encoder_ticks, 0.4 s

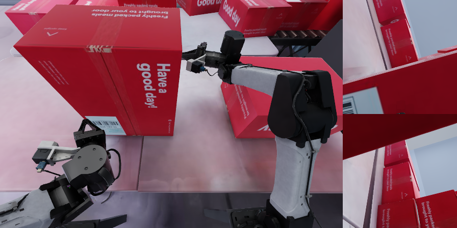R joints 7 133 100 26 -62 -80, 566 -84 219, 34 94 -5, 28 -5 96, 0. L joints -50 74 19 43 -75 -83, 287 224 184, 90 44 -5, 19 -28 94, 0. Camera 69 -4 555, 54 -6 -84, -6 -100 3
2131,3558,3188,2345,1339,1139,0,1484,2895,2260,2539,1191,1105,0

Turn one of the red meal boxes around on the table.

2135,3638,3295,2400,1257,1088,0,1481,2969,2299,2643,1106,1008,0
